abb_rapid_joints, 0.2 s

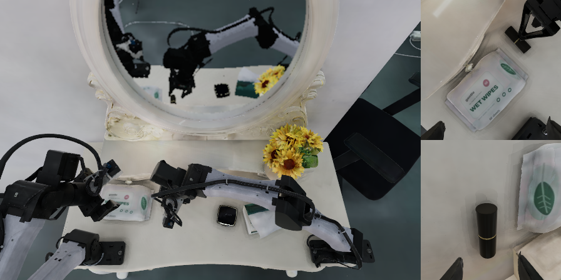R joints 72 145 132 -52 1 -100, 181 163 63, 13 40 -91, 11 90 42, 50. L joints -12 46 54 -77 16 35, 142 323 196, 30 -33 -90, -76 -65 -1, 92. Camera -91 37 928, 49 -2 -87, -1 -100 1
T_ROB_R: MoveAbsJ [72.5,145.0,131.6,-51.9,1.0,-99.5], vmax, fine, tool0;
T_ROB_R: g_MoveTo 49.8;
T_ROB_L: MoveAbsJ [-12.5,45.7,54.3,-77.3,15.6,34.8], vmax, fine, tool0;
T_ROB_L: g_MoveTo 91.7;

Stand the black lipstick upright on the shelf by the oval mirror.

T_ROB_R: MoveAbsJ [72.5,145.5,130.5,-50.4,0.9,-99.5], vmax, fine, tool0;
T_ROB_R: g_MoveTo 44.8;
T_ROB_L: MoveAbsJ [-12.8,46.1,54.5,-77.5,15.4,34.8], vmax, fine, tool0;
T_ROB_L: g_MoveTo 91.8;
